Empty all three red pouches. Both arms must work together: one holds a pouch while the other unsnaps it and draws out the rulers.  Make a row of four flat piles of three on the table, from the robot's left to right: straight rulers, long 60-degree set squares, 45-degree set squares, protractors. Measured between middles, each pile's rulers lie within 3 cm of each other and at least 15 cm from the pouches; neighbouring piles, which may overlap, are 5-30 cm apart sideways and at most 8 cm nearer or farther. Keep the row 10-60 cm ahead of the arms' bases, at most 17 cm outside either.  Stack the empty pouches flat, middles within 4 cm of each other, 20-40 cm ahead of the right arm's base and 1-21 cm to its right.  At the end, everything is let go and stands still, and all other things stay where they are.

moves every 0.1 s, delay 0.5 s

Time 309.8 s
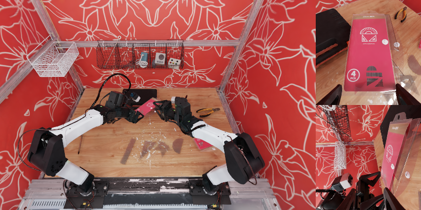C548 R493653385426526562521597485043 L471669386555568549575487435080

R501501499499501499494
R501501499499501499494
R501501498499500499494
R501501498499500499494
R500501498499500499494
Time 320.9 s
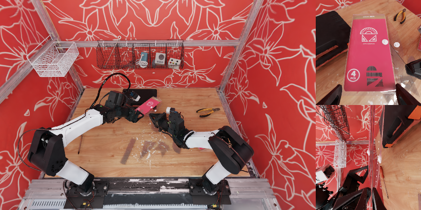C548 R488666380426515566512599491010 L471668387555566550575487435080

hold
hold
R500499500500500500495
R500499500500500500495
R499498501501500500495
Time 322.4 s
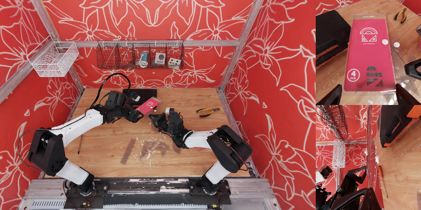C548 R487667380426516565512599490001 L471669386555567550575487435080

R513497491
R509498494
R506499495
R506499496
R505500496
R505499496
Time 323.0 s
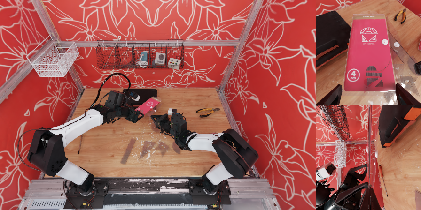C548 R491666378426515566511599490001 L471668387555567550575487435080

R504500496
R502500497
R501500499
hold
hold
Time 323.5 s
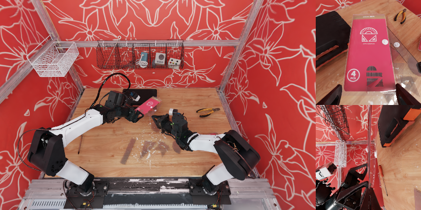C548 R492666377426515566511599490001 L471668387555566550575487435080

R502500498
R503500497
R507500495
R509500494
R510501494
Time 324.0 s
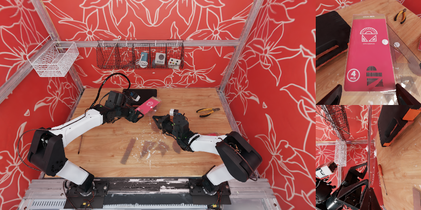C548 R493666376426515565512599490001 L471668387555567550575487435080

R508502494
R505503496
R502504498
R500504499
R500504500
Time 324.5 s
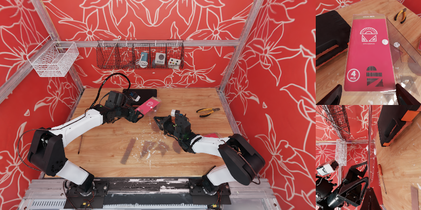C548 R495666374426515565512599491001 L471668386555567550575487435080

R500504500
R500504500
R500504500
R500503500
R500503500
R500502500
R500502500
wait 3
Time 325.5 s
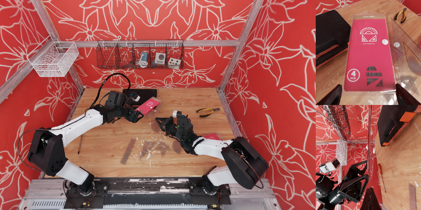C548 R497666373426515565512599491001 L471669386555567550575487435080

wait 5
R503501497499500500490
R507501494
R513505487499494498500
R518507481499489496500
R516521476497476489500
R510536471496465484500
R505546466495455480500
R501546461495449480500
R492538455496447482500
R486534447496447484500
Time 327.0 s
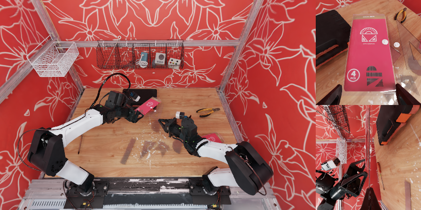C548 R502667371423516562513599491001 L471669386555567550575487435080

R473532436495452486500
R463530429494457487500
R463530439495469491500
R469530459497480495500
R481526482499491498500
